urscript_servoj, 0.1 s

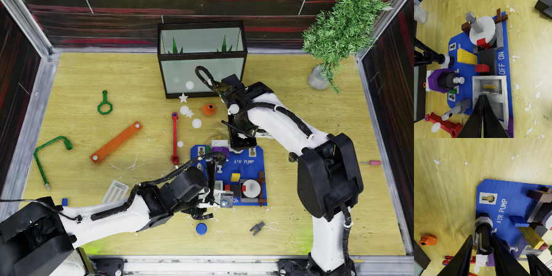R joints 28 121 96 -64 -1 112, 354 -106 63, 0 2 -100, -99 -11 0, 33. L joints -57 93 40 3 -2 44, 216 -18 47, 38 -53 -76, -89 4 -46, 0. Camera 4 -5 857, 42 -1 -91, 0 -100 1
servoj([0.4974, 2.1108, 1.6824, -1.1191, -0.0195, 1.9547]) # right
rq_move(162) # right
servoj([-1.0025, 1.6199, 0.7063, 0.0525, -0.0333, 0.7675]) # left
rq_move(255) # left

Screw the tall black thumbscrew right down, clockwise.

servoj([0.4950, 2.1061, 1.6947, -1.1423, -0.0057, 1.9142]) # right
rq_move(160) # right
servoj([-1.0040, 1.6424, 0.6929, -0.0149, -0.0224, 0.7734]) # left
